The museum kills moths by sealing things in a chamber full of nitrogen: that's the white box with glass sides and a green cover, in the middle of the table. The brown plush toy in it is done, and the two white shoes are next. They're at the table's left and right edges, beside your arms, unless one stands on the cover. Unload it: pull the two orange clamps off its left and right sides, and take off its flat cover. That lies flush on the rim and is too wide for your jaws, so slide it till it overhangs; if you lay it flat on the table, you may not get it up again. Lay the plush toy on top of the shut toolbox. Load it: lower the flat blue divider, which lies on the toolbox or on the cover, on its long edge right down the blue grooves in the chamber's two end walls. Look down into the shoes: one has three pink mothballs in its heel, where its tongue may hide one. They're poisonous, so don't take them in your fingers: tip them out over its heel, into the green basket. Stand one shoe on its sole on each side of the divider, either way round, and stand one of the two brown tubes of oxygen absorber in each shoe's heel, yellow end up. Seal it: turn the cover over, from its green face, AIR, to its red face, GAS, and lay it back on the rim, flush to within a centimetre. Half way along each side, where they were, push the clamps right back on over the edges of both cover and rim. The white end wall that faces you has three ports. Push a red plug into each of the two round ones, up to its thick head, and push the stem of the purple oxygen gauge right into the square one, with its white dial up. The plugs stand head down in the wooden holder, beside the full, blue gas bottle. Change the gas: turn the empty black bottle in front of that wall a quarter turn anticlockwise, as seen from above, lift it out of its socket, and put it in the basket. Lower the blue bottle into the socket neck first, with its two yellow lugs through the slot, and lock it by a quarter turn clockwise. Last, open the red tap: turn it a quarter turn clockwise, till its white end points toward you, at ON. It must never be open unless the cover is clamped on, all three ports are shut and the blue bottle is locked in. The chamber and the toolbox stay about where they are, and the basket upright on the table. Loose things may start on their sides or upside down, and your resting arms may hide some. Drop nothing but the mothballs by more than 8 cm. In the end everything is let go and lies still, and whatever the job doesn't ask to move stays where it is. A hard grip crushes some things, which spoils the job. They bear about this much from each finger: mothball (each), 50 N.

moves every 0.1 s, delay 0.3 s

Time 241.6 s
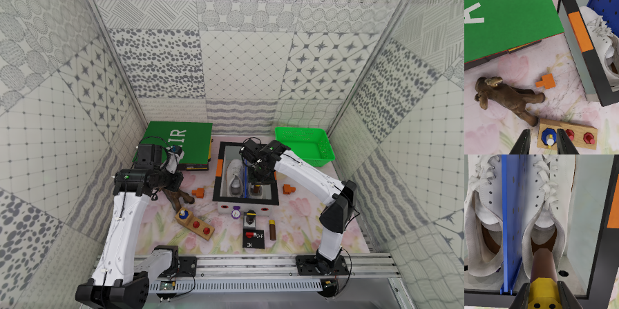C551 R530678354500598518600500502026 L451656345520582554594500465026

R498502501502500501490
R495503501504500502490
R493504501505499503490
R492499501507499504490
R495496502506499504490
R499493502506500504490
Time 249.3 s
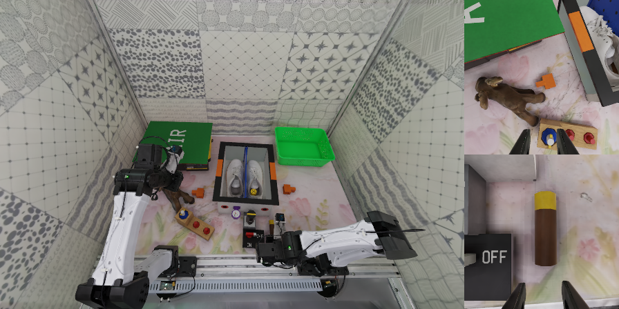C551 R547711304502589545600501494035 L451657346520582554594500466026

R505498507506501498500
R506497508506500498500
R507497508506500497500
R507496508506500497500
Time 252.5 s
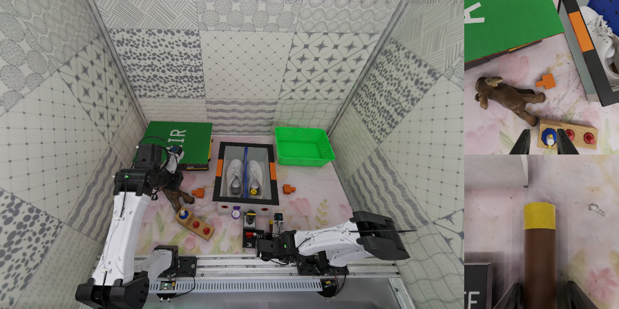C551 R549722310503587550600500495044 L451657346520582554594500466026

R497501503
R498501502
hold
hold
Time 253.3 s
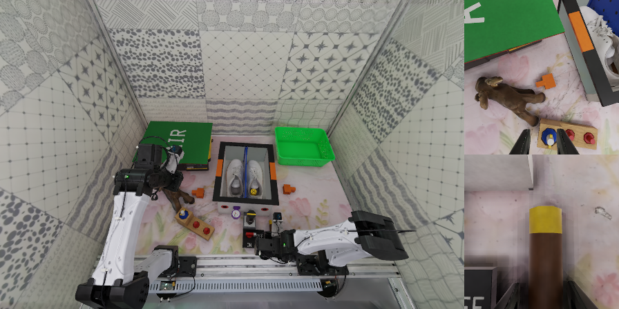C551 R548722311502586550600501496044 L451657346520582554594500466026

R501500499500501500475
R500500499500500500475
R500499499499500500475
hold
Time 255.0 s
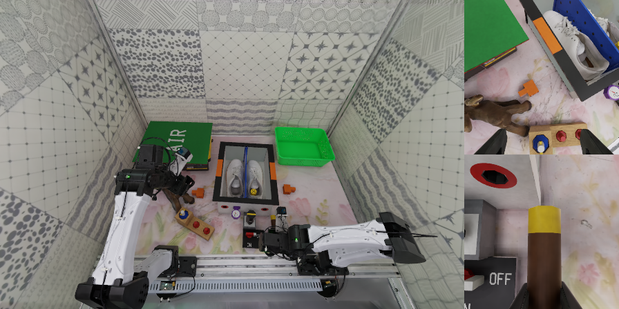C551 R548706311493586551600508501026 L461656343539578549581496441067

R484471493506474514490 L540502490505532491500
R481470493506474514490 L540503489504532491500
R479468494506474516490 L540503488504532491500
R477466495506474517490 L539502487504532491500
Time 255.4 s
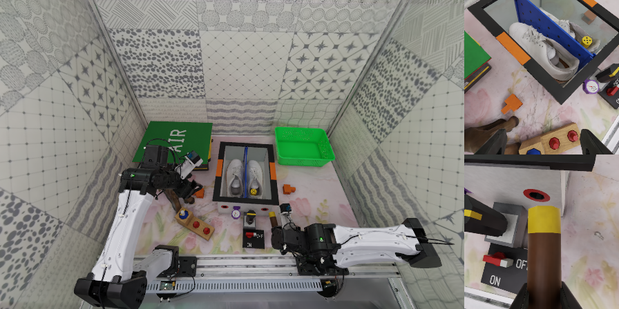C551 R546695310470581551595522522026 L470656341556573539562495421067

R477466495506474518490 L538501487505532490500
R475465494506473518490 L537500487505531490500
R474463492507472520490 L537498486505531489500
R473462491508471520490 L537496486505531489500
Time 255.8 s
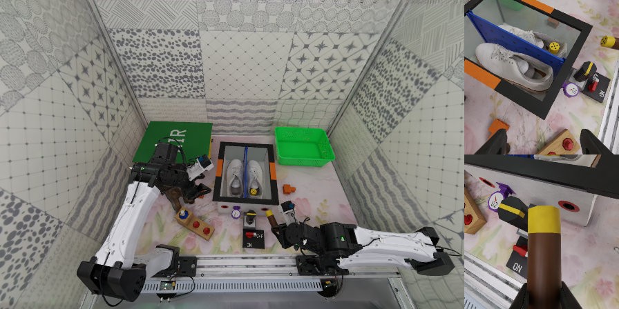C551 R544687309449573545584534542026 L480657339569569523536494407067

R472459490508470522490 L536493485506531489500
R472457490509469523490 L536492484505531488500
R472456490510468524490 L534493482504531489500
R473455489511467525490 L533494482503530489500
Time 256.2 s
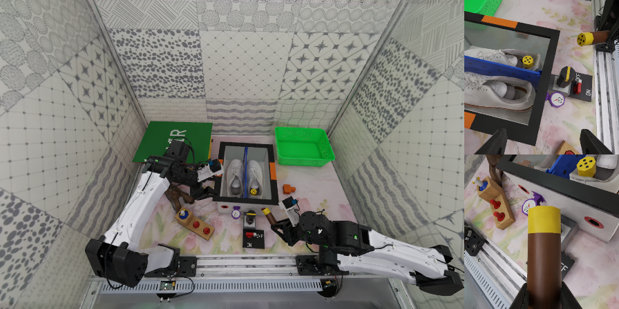C551 R541680309432564536570543558026 L490659337576564504509497400067

R473455488512466525490 L533495481503530489500
R473455488512466526490 L532495480502530489500
R474457488512466525490 L531494480501530489500
R475459491513466526490 L521494482500521491500
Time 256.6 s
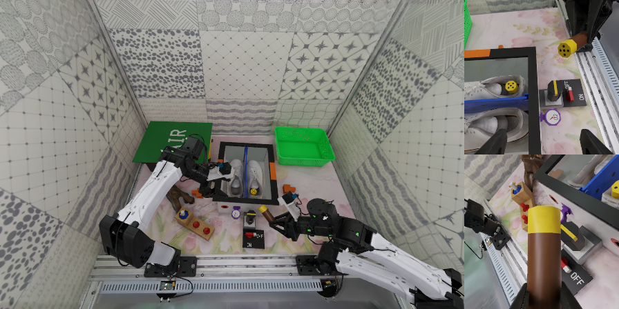C551 R538673310417551522550550571026 L501659335579560485480502402067

R477459493514466526490 L511495484498513493500
R477469504515467527490 L503494485497507495500
R477478511515469526490 L502494487496504495500
R483480508515476522490 L502494489495503496500
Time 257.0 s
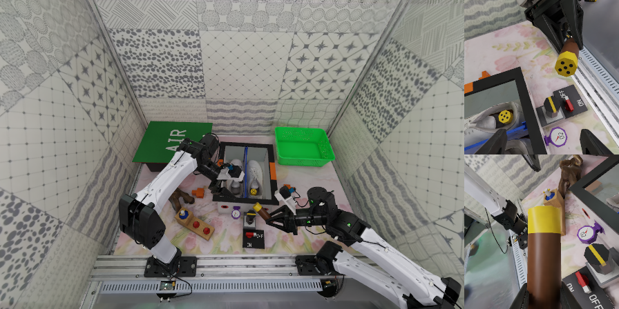C551 R533668310408539505528555579026 L508659334577557471460508409067

R489485504515482518490 L502494489495503496500
R494485502515487516490 L502495491495502497500
R495490505514490513490 L501497493497502498500
R495497506511492510490 L501499496
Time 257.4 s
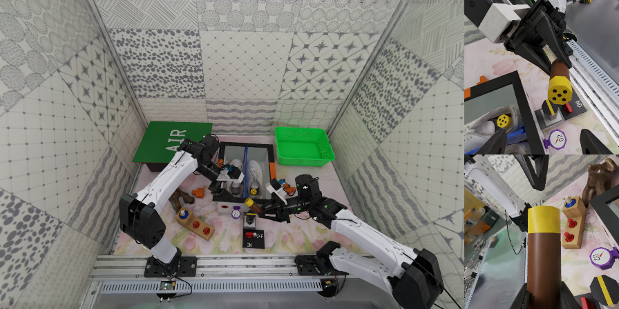C551 R526669316405526485503557582026 L508658332578554468457509410067

R496496505510493509490
R497494503510493509490
R498493503509494508490
R498494502509494508490
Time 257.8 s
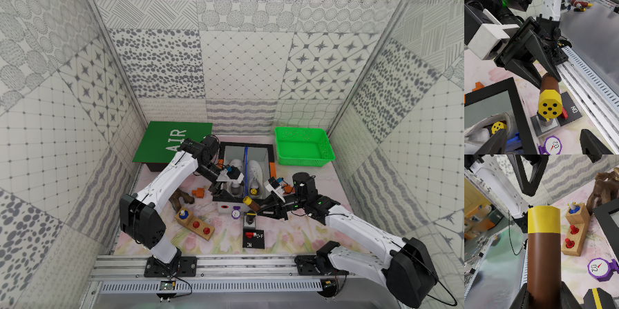C551 R525671319404522483497554584026 L509657330578552466456508411067

R498494502508494508490
R498495502508495508490
R499493500507495507490
R499491498508495507490
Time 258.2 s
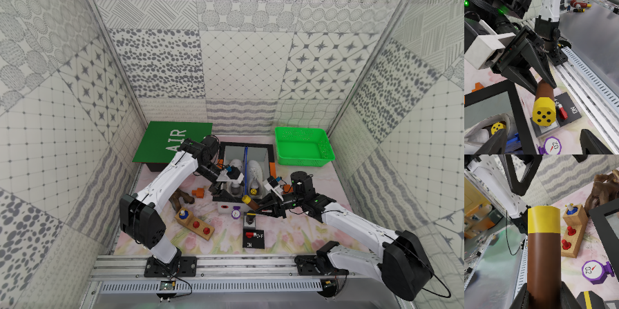C551 R525673321404521482496553585026 L509657330578552466456508411067

R499489497507495507490
R499489497507495507490
R499489496507495507490
R499490496506495506490
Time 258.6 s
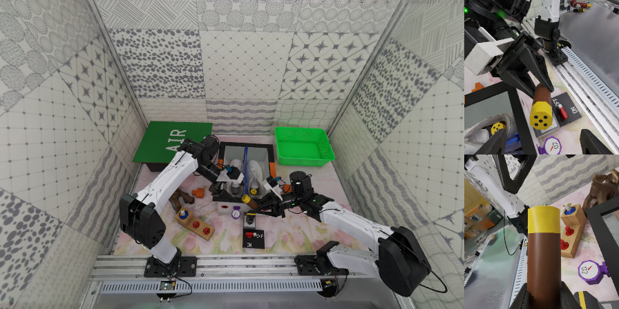C551 R524674322404521483496552585026 L509657330578552466456508411067

R500491497505495505490
R500493498504497504490
R500495499503498503490
R499496500
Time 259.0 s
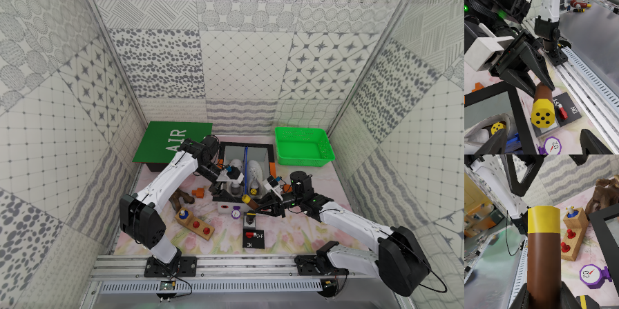C551 R524672322404518480491549586026 L509657330578552466456508411067

hold
hold
hold
hold
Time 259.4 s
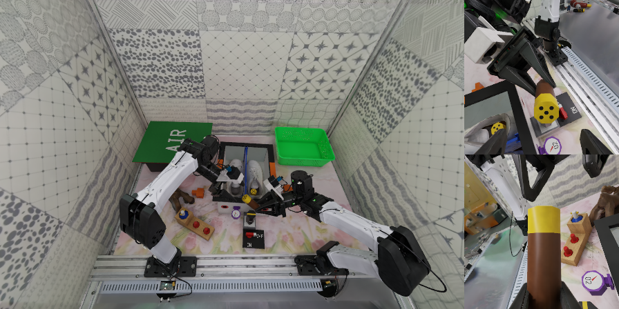C551 R524671321404515479488546588026 L509657330578552465456508411067

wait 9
L501499500500499500500
L502499500501498500500
L503498498501497500500
L503496497502497500500
L503492496504497499500
L503490495505497498500
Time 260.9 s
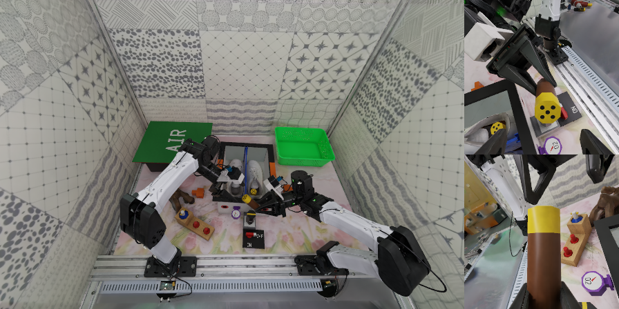C551 R524671322403515479488546588026 L509658331578552466456507410067

L504491495504498498500
L505494496504498498500
L504495498503498498500
L504496498503498498500
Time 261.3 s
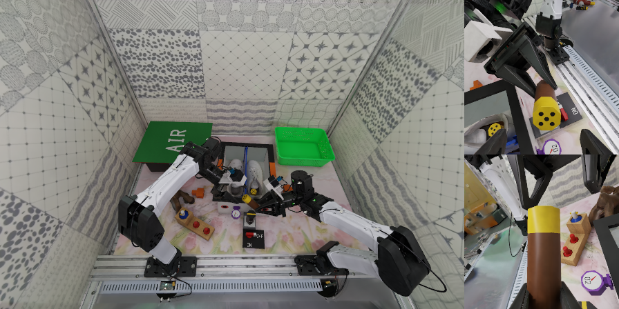C551 R524671322403516479489547588026 L511659329578553467457506410067

L505494498503499498500
L504493498504499498500
L504493497504499498500
L504495497503499498500
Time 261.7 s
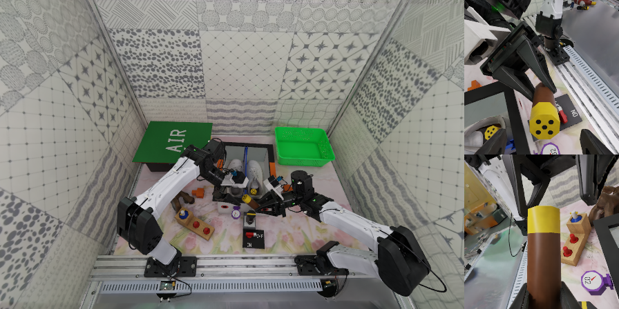C551 R524671322403516479489547588026 L513660328578553467458506409067

L503494498503499498500
L504494498503499498500
L505494498504499498500
L504494498504499498500
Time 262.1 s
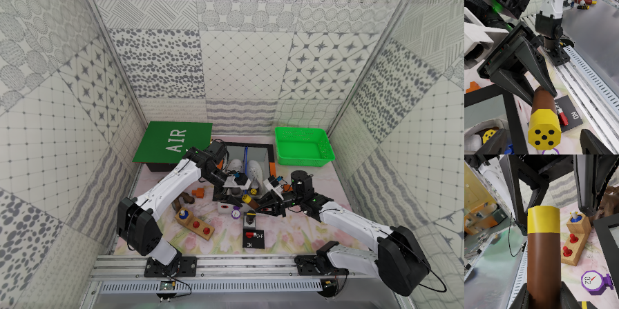C551 R524671322403516479489547588026 L514661327578553467458506410067

L503494496503499498500
L503494496503500497500
L502494495503500497500
L502493497503500497500
